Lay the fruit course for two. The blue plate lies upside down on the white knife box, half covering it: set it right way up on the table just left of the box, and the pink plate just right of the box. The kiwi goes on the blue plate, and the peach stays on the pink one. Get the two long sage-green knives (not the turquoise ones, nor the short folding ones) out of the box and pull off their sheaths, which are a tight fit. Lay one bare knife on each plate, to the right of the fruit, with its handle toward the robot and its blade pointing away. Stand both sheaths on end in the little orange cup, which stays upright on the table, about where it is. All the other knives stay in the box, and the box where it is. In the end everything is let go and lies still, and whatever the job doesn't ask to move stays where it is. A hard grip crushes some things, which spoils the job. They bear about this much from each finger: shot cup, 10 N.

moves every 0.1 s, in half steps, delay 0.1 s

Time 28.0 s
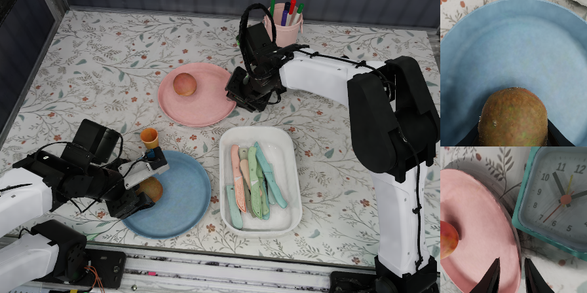C560 R507671383464587533584546470029 L460671320545587520545497411055

R503514490 L505496512506504497500
R503512490 L503496510
R503510490497502494471 L503496510504502498522
R503510490497502494471 L503496508504502498522
R503508490497502494489 L499484506502502498514
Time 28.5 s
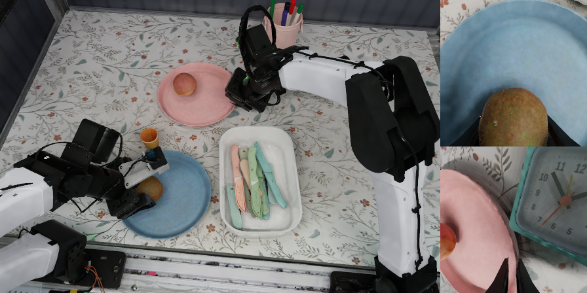C560 R506671384464587534583546470004 L460671321546586522544499410076

R507508487495502494500 L494472503
R507508489495502494500 L492450497502504500500
R509508489 L493426495502508502500
R507502489 L504432496504518504500
R505498489 L511452493501526508500
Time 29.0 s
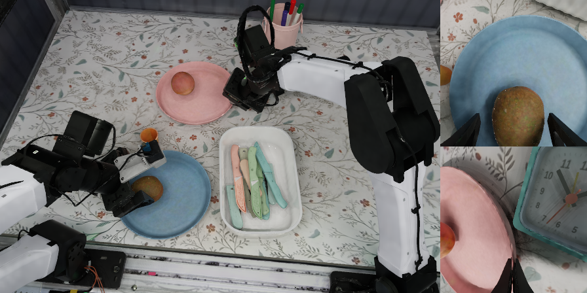C560 R506671384465587535583546469004 L460661323548584524541503409076

R501480492 L519476490501532512495
R497464492 L525484491502538516495
R497444490 L530480497508540515494
R495428490 L529476505512538515500
R509416489500496502497 L527478509512538515495
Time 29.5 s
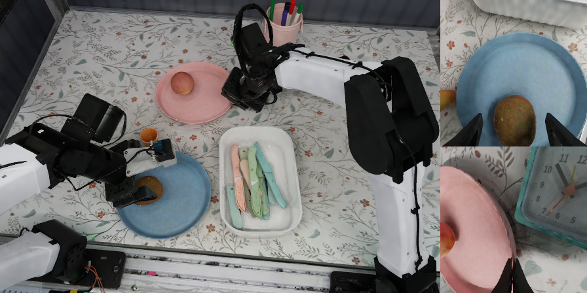C560 R506669382468589532584542467004 L465658322546587514519506402069

R523406486504494504497 L525478510512538515500
R544402481507492505497 L523480510512536515500
R558398482511490509497 L523482508512536515500
R554406493513492511497 L517486504509528513500
R558412496515490513497 L515486505509526511495
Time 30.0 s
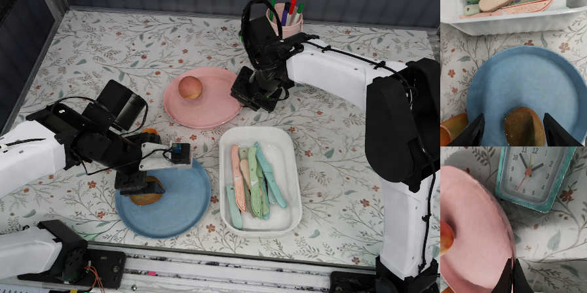C560 R516662375473592527587536465004 L471655324544589509496512401066

R554418495516488515497 L512486503509526511495
R555422488514486515497 L515486505507526511500
R557418488514486517497 L517484504507528513500
R559416488516484516497 L517486504507528513500
R558422480514482515497 L516486502507528513500
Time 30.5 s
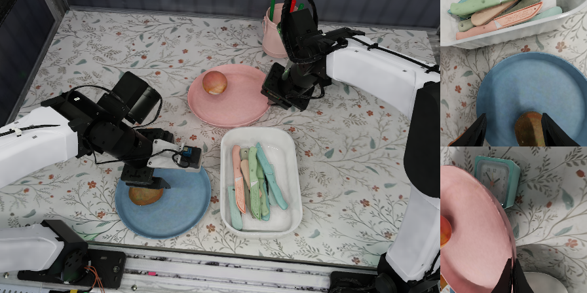C560 R531655371471591528586538466004 L475653325541591506479516404062

R560428476511480513497 L516486502507528513494
R558428476511480513497 L516486502507528513494
R556428480513482513497 L514486503507526513500
R558428478516482515497 L514488503507526513500
R558432474516482515497 L514488503507528513500
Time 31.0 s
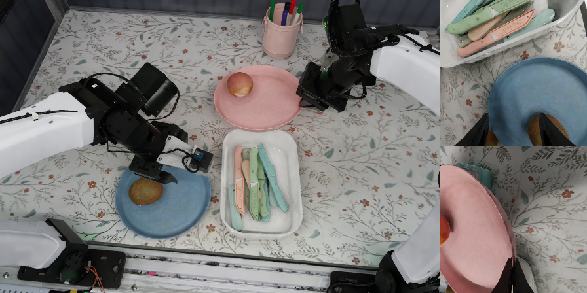C560 R547649365470592525588537469004 L480651327538592504462520409056

R554436474516482515497 L514488503507528513500
R551442471515482513497 L514488503507528513494
R551446467515482513497 L516490502508530515494
R545452467515482513497 L516492500507526513500
R547456465518482514497 L518494500508528515500
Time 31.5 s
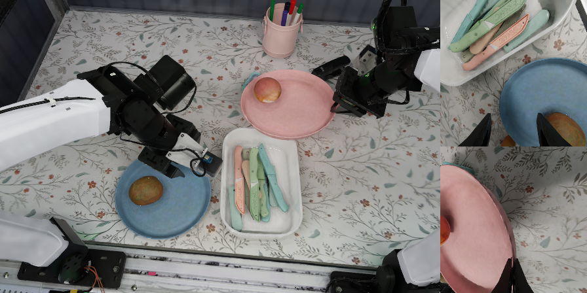C560 R562646358469592524588537471004 L485650328534594503446522419051

R547462463518482514497 L520494502508528515500
R541466464517484512497 L519494504506526516500
R540470462517484512497 L521496504505526514494
R538476460519484512497 L521498504506528516494
R536478462519486512497 L522500502506528516500
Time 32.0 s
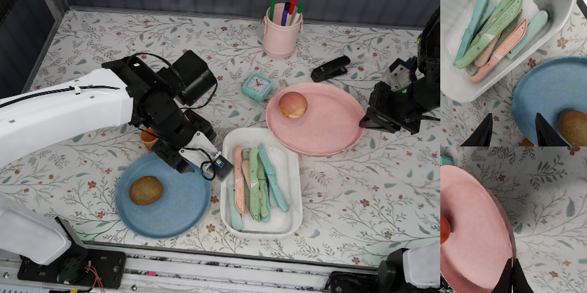C560 R575647348467592522588538473004 L490649330530595501432522430046

R536484460519486512497 L526502503508528515500
R534488460519486512497 L526504503508528515500
R532492459519486512497 L526504503506526516500
R532496457521486510497 L529504505506526516495
R532498457521486510497 L529506505506528516495
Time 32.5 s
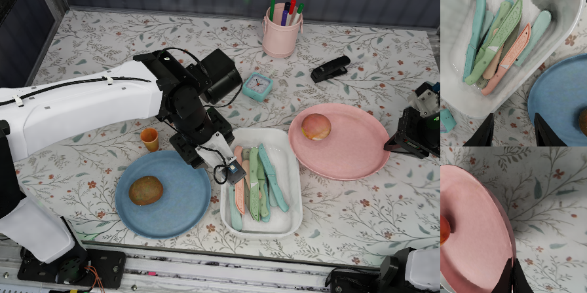C560 R586652337465591522588540473004 L498650332525597501420521443044

R530498461521486508497 L526506503506528516500
R528512461519486504497 L531508505508530517500
R521518466519486504497 L535510507508532517500
R510508481521488504497 L524508504506526516500
R506508497522490502497 L524510504506528518495
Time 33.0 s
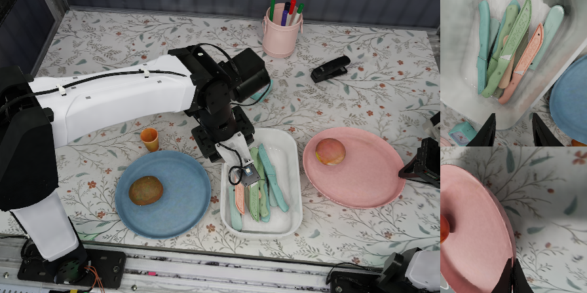C560 R593659325462590520587543474004 L507651334522598502411521460041

R503508508524492500497 L522508502506528518495
R499506510522494502497 L522508502506526518500
R500500516522496502497 L518510500506524516500
R502492522522496502497 L510510499504520516500
R502490522522498502497 L508508499504518516500
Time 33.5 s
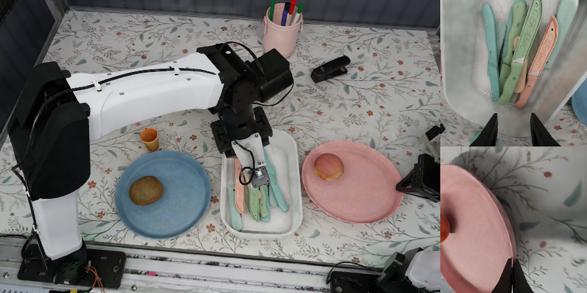C560 R593665322462590521588542478004 L514652336518598503405518475037

R500488520520498502497 L508506497504516516500
R498488518519498504497 L506508495502516516500
R498484520519498504497 L499508494501510514500
R498484520519498504497 L497508494501510514500
R498486518519500504497 L499508494501510514500
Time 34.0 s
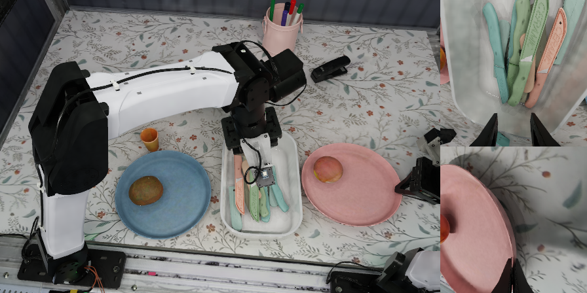C560 R593666322463590522588542479004 L517652337516599504403516483037

R498486518517500504497 L502508496501510512500
R498484520517500504497 L497508494499508512500
R498480522519498504497 L491508493499504512500
R498480522517498504497 L489506493499502512500
R498480520517498504497 L489506493499502510500
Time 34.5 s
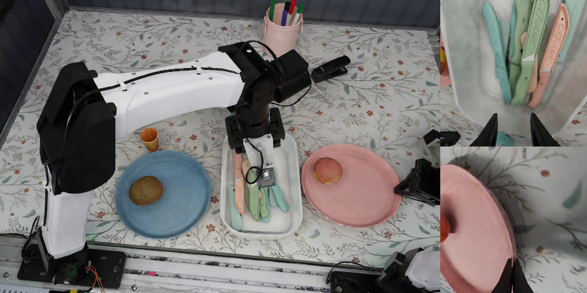C560 R593667322463590522588542479004 L518652338515599504402515486037

R496478521517500504497 L489506491499502510500
R496480519517500504497 L491506493499502508500
R496480517515500505497 L493504495499500506500
R497486512511500505497 L496502498
R497492508504500504497
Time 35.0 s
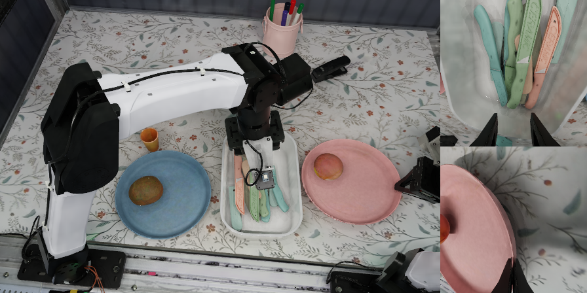C560 R593665324461588527588544481004 L517653337511599504401511487037

R498496504
R500498504
hold
hold
R504498502
hold
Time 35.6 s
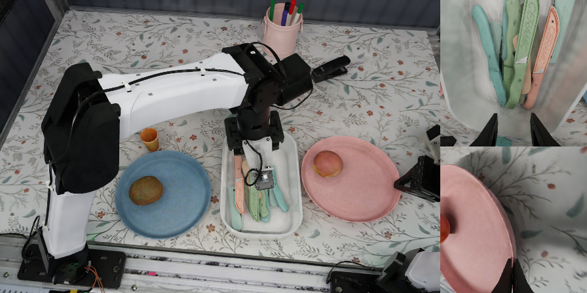C560 R593665324461587529587545482004 L517653337510599504401511487037

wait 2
R500502496
R500502496
R500502496
R499508494 L502514504498506502500
R503514492500500502497 L505528508499510506500
R505524485502500502497 L505546510495510511500
R506534481504500504497 L503558510493508513500
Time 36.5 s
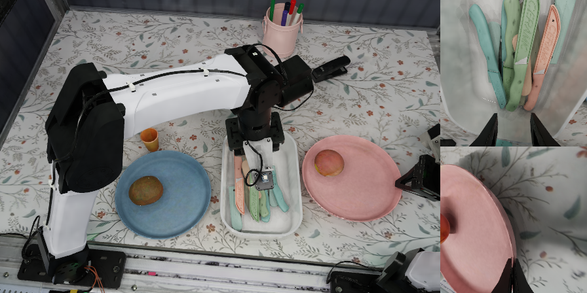C560 R594665324461587529587545481004 L517657337508600502401508489037

R502536482504498504497 L501554508493506511500
R501532486506496503497 L498548504495504511500
R499520494506494501497 L502534504497502506500
R496514496506496501497 L502528504496502504500
R494510497504496502497 L501520506
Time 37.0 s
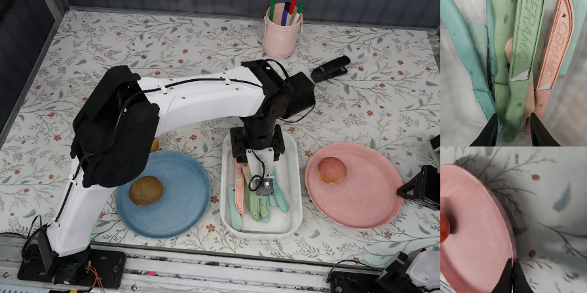C560 R595669322461587530587546482004 L517666337501600498400501491037

R491510495 L500518504498502504500
R491508495502498504522 L500510502
R491508495502498504522 L500506502
R493506495500498502516 L496502502
R499504494 L496500502
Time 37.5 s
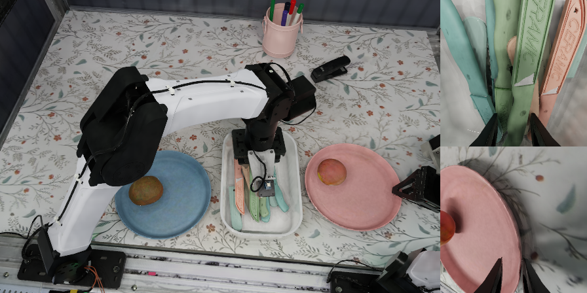C560 R594669322459585532586548483024 L518668337500600498400500491037

R505496493 L494502503498500502464
R509488491 L494500501498502502464
R515468486 L494500501498502502484
R520448482 L496500498498500502483
R507426491504498502500 L496492498498500502483
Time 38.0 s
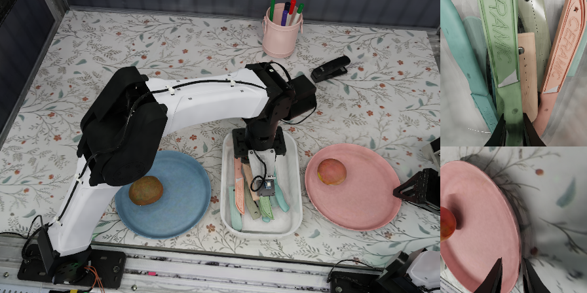C560 R596667320458585531586549483024 L518668337500600498400500492019

R485414495509496505500 L496484498
R446404507513494513500 L494462499500498500490
R421400516516496518500 L492446497
R416404521516496522500 L485442491504494496490
R418410522515500525500 L479440488507490491490
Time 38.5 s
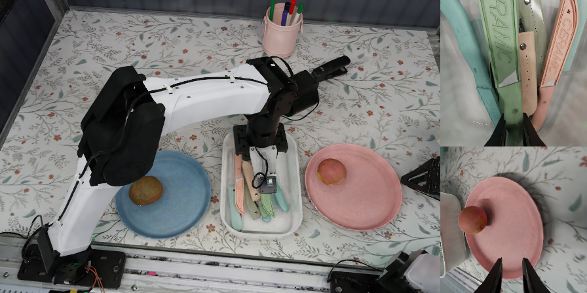C560 R589652322453579539584554492024 L519664338500600498400500491019

R434424521510502523500 L474442485509486487490
R434426519512502521500 L472442483516480480490
R434424519516502520500 L472446483521474472490
R445434518514502517500 L479456488521476474490
R447434515518500516500 L485454487525472467490
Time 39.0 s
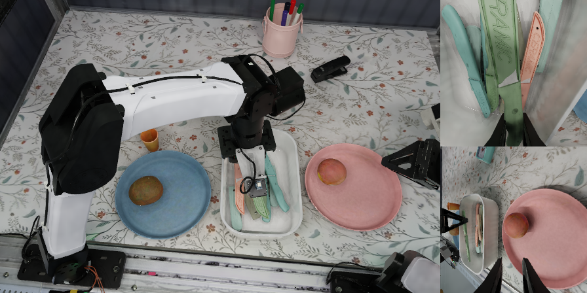C560 R575640326442569544577564500024 L510657333506600504402507481019

R445434516522496518500 L491454487528470463490
R441434514530492517500 L480454482532464461490
R439436510536490516500 L480446482534462456490
R442448504538486516500 L485444489535460452490
R445460497538484518500 L485444493535460452490
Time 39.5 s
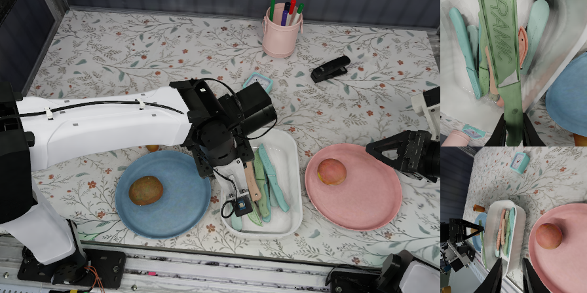C560 R564630326433554550569570516024 L503652327521595522409527468019

R451464497540482516500 L485444495533458452490
R451466495542480516500 L488444497533458452490
R451462495544478514500 L490440501533456450490
R451462493546478513500 L490440503533456450490
R453460495546478513500 L491436507533456448490
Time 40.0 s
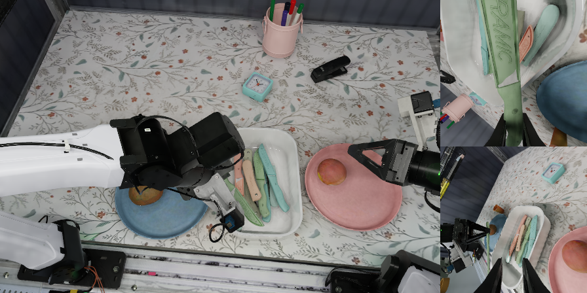C560 R554626323422535551558571541024 L497645322534584544425552459019

R453460493548480513500 L491434509533454448490
R453458495548480513500 L489432511533454446490
R455456494548480513500 L489430511533454446490
R458450498550480513500 L487428511533454444490
R458448500550482513500 L485426512533452444490
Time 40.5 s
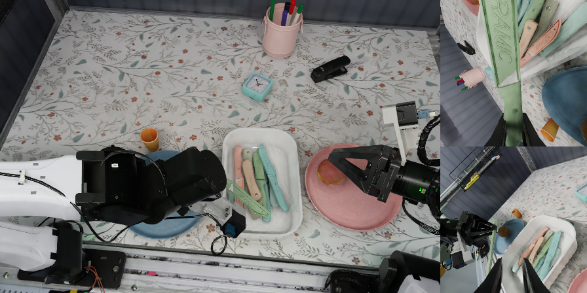C560 R544624320412515545544562565024 L495638320539566564447573458019

R458444498552482513500 L483426512532452442490
R457438496554484513500 L479426512532452442490
R457434494556486514500 L475426513532452442490
R457434494558486516500 L473424511532452440490
R462436498556490516500 L471426509530454441490
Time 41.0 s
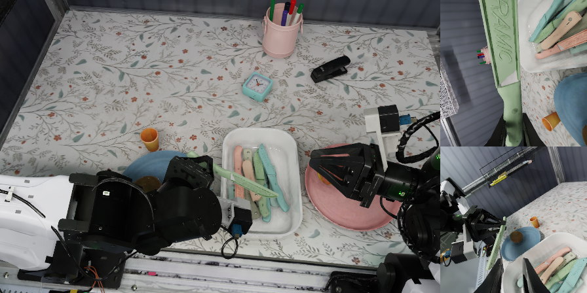C560 R534621316404499528525547585024 L493629319536544582473589464019

R468436499554494519500 L471432507529456445490
R478434500550500517500 L475444509525462453490
R482438498546502517500 L477448506522468460490
R486442499542504516500 L479446506520472462490
R486450499536504516500 L480444504518476462490
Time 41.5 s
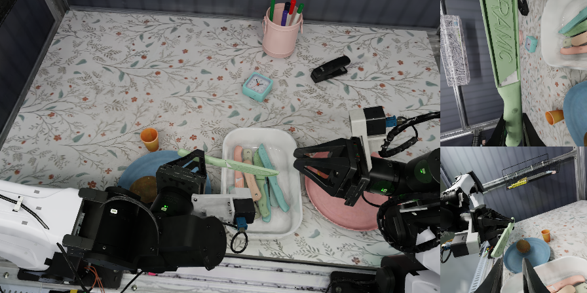C560 R528617314402489517513530595024 L490623319528527592495596473019

R488456501530504515500 L482450504516478464490
R490460503524506516500 L482456502515480468490
R492460501524506516500 L484458502515482470490
R492460501522506516500 L484458500515482472490
R496464502518508514500 L484462502513486475490
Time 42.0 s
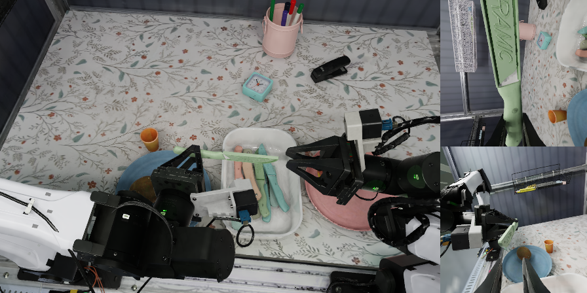C560 R525615313402484511508520598024 L489619319521520596507597479019

R499468506513508513500 L486466501512490479490
R503470510509510511500 L484472504510494481490
R503474510505510510500 L488472503510496483490
R503474510503510510500 L492472501510496483490
R503474510503510510500 L492474501511496485490
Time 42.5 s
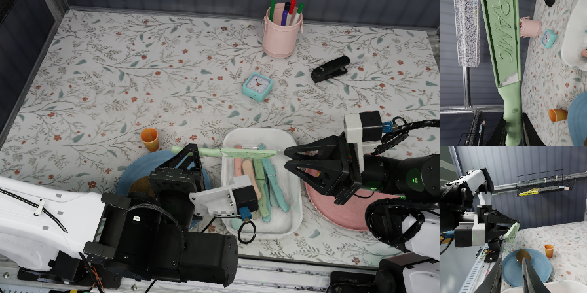C560 R525614313402482510507516598024 L488618319519517597512597481019

R503478510503510508500 L492480501509496487490
R501482510503508506500 L494486501505498491490
R501488506500504504500 L494492501
R501496506 L498496500
R500498504
